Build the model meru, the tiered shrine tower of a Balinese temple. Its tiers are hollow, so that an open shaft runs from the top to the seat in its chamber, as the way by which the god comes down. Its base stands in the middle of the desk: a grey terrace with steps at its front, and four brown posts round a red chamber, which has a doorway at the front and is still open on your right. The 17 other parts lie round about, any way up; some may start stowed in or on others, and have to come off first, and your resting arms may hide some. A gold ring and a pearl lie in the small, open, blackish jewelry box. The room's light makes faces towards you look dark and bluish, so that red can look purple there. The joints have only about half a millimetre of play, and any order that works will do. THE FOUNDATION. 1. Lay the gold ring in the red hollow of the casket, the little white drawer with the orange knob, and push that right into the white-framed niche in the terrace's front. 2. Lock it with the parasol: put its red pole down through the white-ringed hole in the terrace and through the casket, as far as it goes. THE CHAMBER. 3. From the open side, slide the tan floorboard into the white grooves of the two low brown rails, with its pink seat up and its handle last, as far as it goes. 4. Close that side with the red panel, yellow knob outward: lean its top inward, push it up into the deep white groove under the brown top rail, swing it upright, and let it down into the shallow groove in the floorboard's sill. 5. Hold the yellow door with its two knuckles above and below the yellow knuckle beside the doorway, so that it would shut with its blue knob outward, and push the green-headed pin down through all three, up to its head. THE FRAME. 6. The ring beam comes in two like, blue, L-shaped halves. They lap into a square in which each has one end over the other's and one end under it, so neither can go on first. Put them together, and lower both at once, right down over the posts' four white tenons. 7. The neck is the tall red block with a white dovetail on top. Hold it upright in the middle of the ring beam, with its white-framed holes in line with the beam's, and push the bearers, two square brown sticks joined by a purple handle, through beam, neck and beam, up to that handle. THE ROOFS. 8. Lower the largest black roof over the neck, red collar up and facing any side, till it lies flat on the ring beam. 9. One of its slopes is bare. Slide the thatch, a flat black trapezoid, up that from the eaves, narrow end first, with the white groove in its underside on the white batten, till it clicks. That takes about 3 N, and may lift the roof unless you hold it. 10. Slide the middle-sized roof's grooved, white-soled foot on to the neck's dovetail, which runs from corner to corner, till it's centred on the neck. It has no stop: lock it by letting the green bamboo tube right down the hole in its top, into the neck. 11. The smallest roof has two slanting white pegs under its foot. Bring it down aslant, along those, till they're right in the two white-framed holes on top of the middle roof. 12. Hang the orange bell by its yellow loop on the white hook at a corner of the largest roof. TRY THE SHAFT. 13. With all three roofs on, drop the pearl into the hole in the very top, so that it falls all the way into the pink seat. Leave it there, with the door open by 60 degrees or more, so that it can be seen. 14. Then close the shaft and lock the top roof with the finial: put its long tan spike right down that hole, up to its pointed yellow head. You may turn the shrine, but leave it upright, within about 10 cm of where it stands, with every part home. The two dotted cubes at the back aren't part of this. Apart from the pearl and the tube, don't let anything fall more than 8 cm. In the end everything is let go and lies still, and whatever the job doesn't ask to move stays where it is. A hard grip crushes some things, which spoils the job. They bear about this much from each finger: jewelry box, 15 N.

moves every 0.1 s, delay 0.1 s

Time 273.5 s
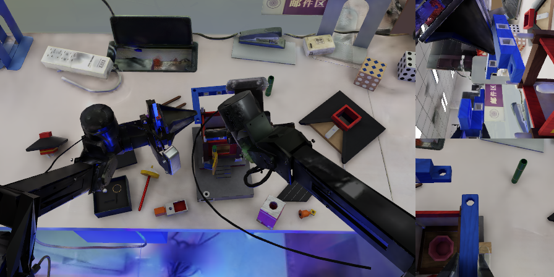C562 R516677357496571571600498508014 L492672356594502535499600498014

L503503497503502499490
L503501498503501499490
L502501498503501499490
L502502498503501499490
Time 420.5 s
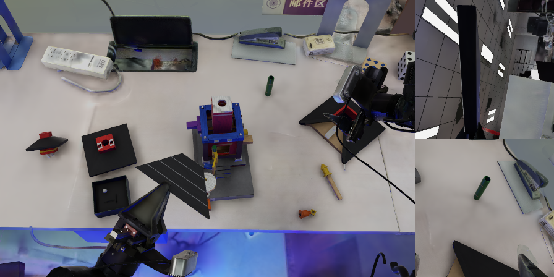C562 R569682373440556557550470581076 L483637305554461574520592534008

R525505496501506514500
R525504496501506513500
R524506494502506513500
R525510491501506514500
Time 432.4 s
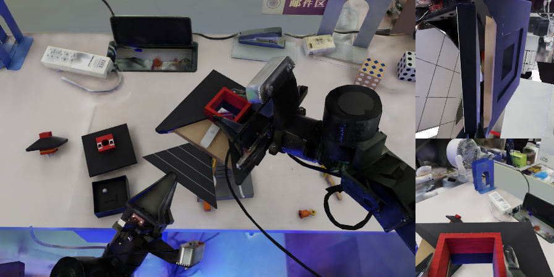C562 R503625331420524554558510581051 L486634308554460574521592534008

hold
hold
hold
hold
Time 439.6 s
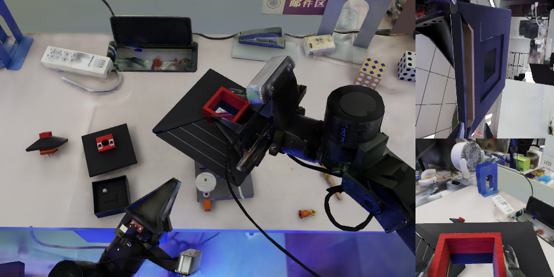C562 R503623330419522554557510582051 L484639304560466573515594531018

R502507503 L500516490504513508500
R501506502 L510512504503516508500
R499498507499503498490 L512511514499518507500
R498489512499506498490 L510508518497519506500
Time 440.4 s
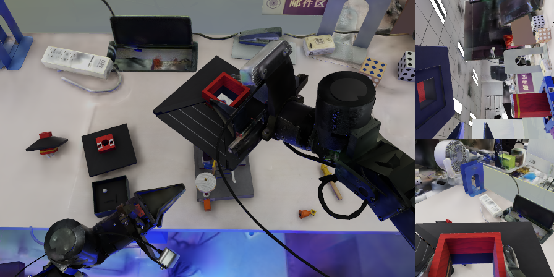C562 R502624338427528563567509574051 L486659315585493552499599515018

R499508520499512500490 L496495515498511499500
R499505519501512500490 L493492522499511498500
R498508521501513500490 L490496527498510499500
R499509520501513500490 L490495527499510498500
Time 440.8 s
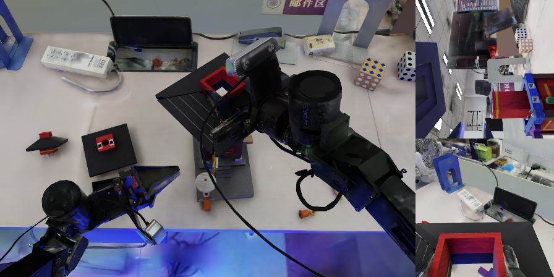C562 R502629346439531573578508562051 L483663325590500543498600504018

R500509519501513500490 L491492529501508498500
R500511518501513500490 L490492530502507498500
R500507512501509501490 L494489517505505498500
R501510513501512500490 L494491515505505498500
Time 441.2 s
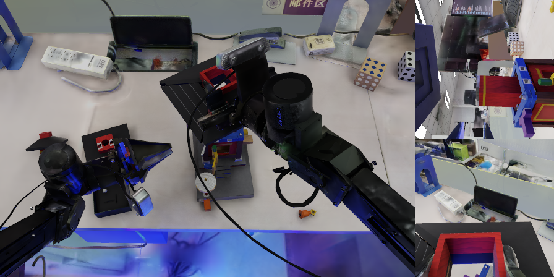C562 R501634352451532581586506550051 L479666336593502537499600497018

R501513518502516500490 L492493520505505498500
R502520520502519499490 L493492515505503498500
R504522518502520499490 L498488503506502499500
R505518513503519500490 L502485498507502499500
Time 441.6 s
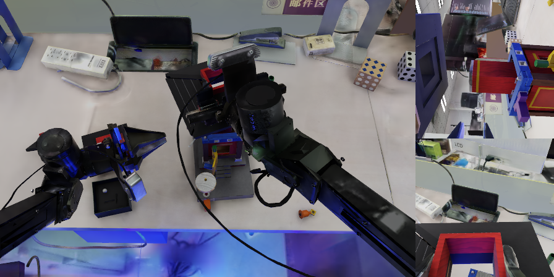C562 R502642358470532590595502531051 L476668342594502535500600495018

R505514509504517501490 L502486498507502499500
R505511507504514501490 L501486498507502499500
R504504504503509501490 L501486498507502499500
R503504502502506501490 L501489498505501499500
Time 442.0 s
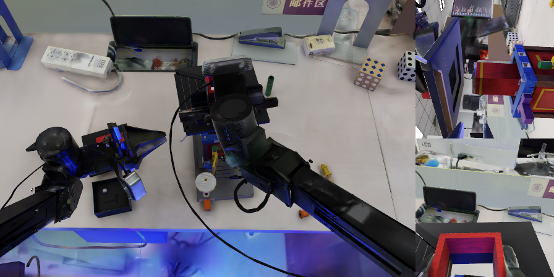C562 R503648361485529594599500515051 L477666342594501533500600498018

R502504501502504501490 L501493499503500499500
R501507501501504501490 L500497499
R501507500501503501490 L500499500
R502505500501503501490
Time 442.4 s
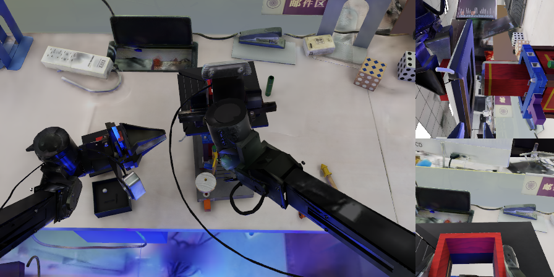C562 R503651361489529595599500512051 L477664342594499533501600501018

R502505501501503501490
R501505501502503501490
R501503500501503501490
hold
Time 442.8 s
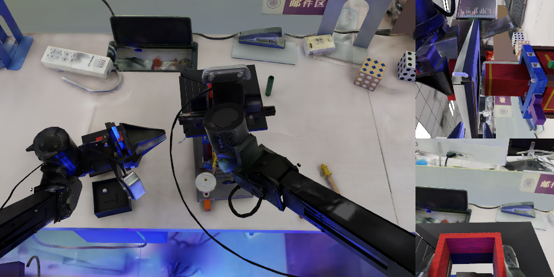C562 R503654362491528596600500510051 L477664342594499533501600501018

R501497499
R501497500
R501498500
hold
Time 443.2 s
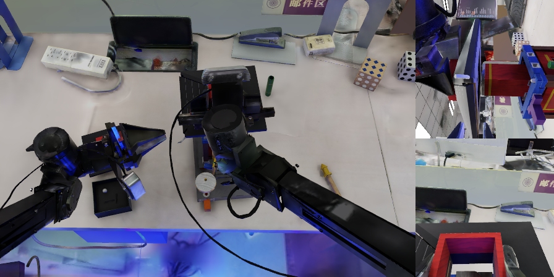C562 R503653362492528596600500509051 L477664342594499533501600501018

hold
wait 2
R500502500
R501505500501499500490
R501507500
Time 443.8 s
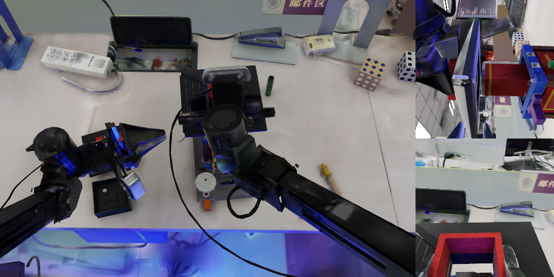C562 R503654362492527596600501508051 L477664342594499533501600501018

R501507500
R500502500
hold
hold
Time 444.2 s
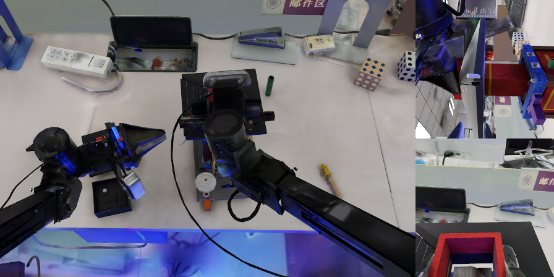C562 R504656361492527596600501508051 L477664342594499533501600501018

hold
hold
hold
hold
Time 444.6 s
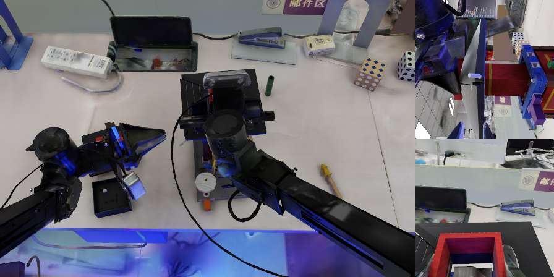C562 R504656361491527596600501509051 L477664342594499533501600501018

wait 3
R500504500
R500507500
R500509501
R500508501
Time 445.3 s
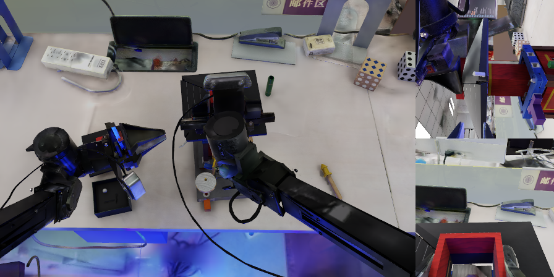C562 R504657361491527596600501509051 L477664342594499533501600501018

R500507501
R499508501
R499510501
R500510501
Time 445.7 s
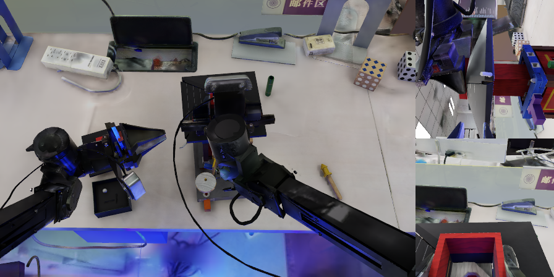C562 R504659361490526596600502509051 L477664342594499533501600501018

R500507501
R500504501
R500504501
R500504501
R500503501
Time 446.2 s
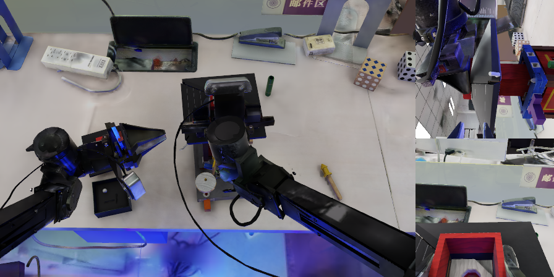C562 R504660361490526596600501509051 L477664342594499533501600501018

R500502501
hold
hold
hold
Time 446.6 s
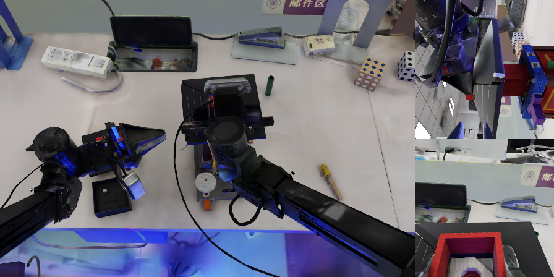C562 R504661361491527596600501509051 L477664342594499533501600501018

hold
R500502500500500500508
R500504500
R500506500
R500507500
R500507500
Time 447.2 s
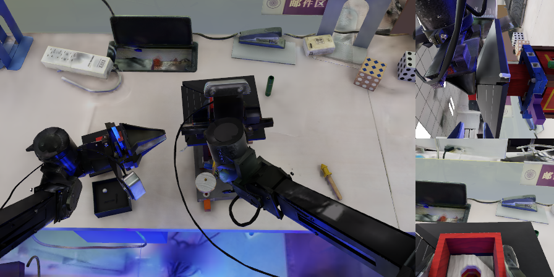C562 R504663361491527596600501509051 L477664342594499533501600501018

R500506500
R500506500
R500506500
R499507500
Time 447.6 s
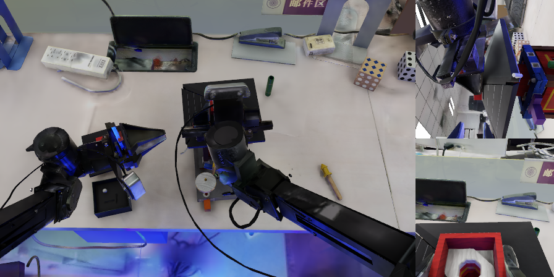C562 R504665361491527596600501509051 L477664342594499533501600501018

R499508500
R500509500
R500509500
R500508500
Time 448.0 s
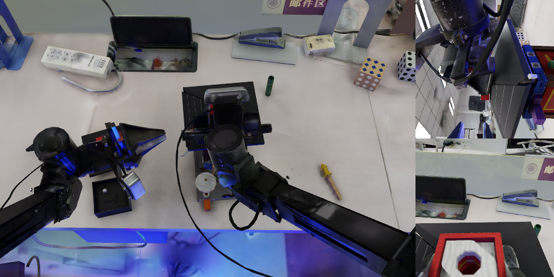C562 R504668361491527596600501509051 L477664342594499533501600501018

R500507500
R499507500
R499507500
R500508500
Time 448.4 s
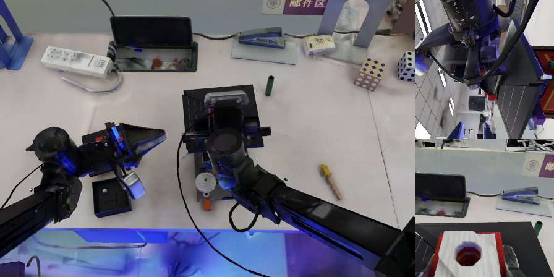C562 R504671362491527596600501509051 L477664342594499533501600501018

R500507500
R500505500
R500505500
R500504499
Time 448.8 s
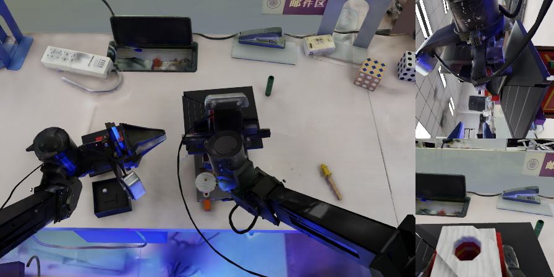C562 R504672362491526596600501509051 L477664342594499533501600501018

R500504499
R500504499
R500504499
R500503499
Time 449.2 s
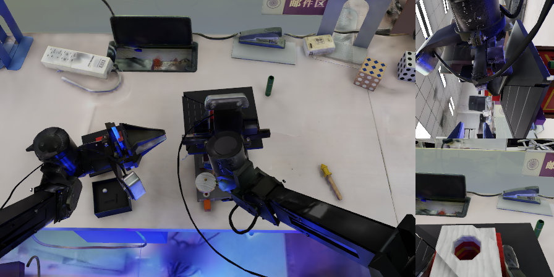C562 R504672362491526596600502509051 L477664342594499533501600501018

R500503500
R500503500
R500502500
hold
R500502500
hold
R500502500
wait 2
R500501500500499499514
R500502500500499499514
R500499500500500500508
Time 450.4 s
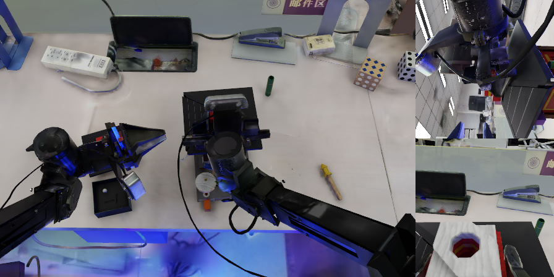C562 R504673362491527596600500509063 L477664342594499533501600501018

R499498499
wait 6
L492493500497498499500
L483487500493496499500
L482487503487493497500
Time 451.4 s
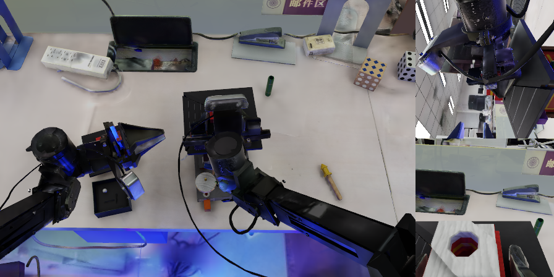C562 R504673362491527596600500510063 L474661341593499536502600499018

L485492506482492496500
L488495508481490495500
L488496508481489495500
L488497507481489495500
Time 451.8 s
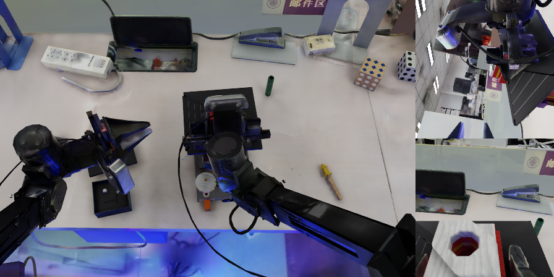C562 R504673362491527596600500510063 L469658343589503546509597478018

L487498507481490494500
R501497489 L486498506481489494500
R502494478 L487498506481489494500
R502485472 L488499504484490494500
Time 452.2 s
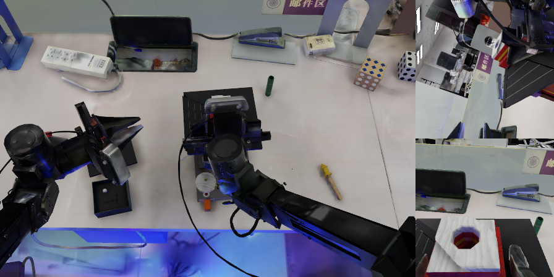C562 R504672357490527596599500511063 L465657345582508557519589459018

R504480472 L489501503486491494500
R505479474 L490501502488492495500
R507477480 L490502502488492496500
R509473486499500499500 L490502502488492496500
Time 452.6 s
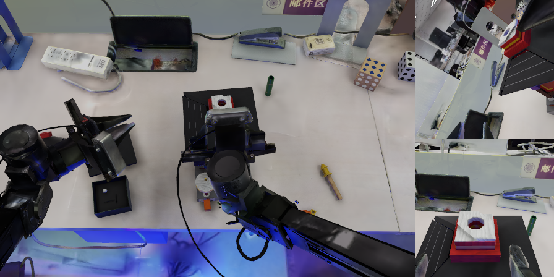C562 R504663347489526596599501511063 L461657345576513564530580449018

R509467488 L490501501488492495500
R506478493 L493500501492494497500
R507480496 L493500501493494497500
R511475499 L492500501492493496500
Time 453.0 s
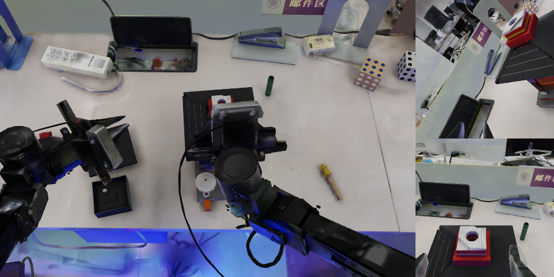C562 R507652344489527596599500511063 L458657345571517568538573443018

R513464499500499500500 L491499500490492495500
R509477500 L493500500493495497500
R488496498499497498500 L491500499492493496500
R469507496499495498500 L488501499489491495500
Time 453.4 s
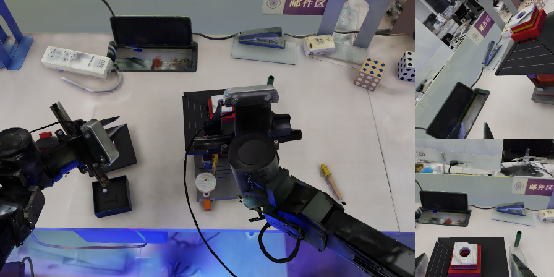C562 R509642344488526596599502512063 L456658345566521572546565439018

R472506497499495499500 L490501499491492495500
R477511498500497500500 L490502499491493496500
R475518498 L490502497491492495500
R470525496500498500500 L489502497490491495500
